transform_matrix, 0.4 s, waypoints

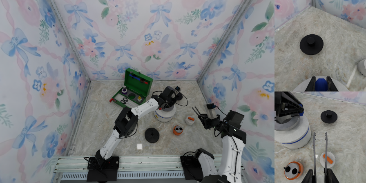R 233 -334 216, 74 25 -62, 31 -95 0, 24. L 407 -199 167, 48 -66 -58, -81 -59 0, 18. Camera -94 95 902, 61 -2 -79, -1 -100 1
right matrix: 0.589 0.313 0.745 0.233 0.191 -0.950 0.248 -0.334 0.785 -0.004 -0.620 0.216; gripper: 0.024
left matrix: 0.343 -0.810 0.476 0.407 -0.474 -0.587 -0.657 -0.199 0.811 0.000 -0.585 0.167; gripper: 0.018

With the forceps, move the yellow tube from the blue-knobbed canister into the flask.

right matrix: 0.588 0.322 0.742 0.233 0.198 -0.947 0.255 -0.333 0.785 -0.003 -0.620 0.216; gripper: 0.023
left matrix: 0.335 -0.804 0.490 0.408 -0.457 -0.594 -0.662 -0.199 0.824 -0.002 -0.567 0.179; gripper: 0.003
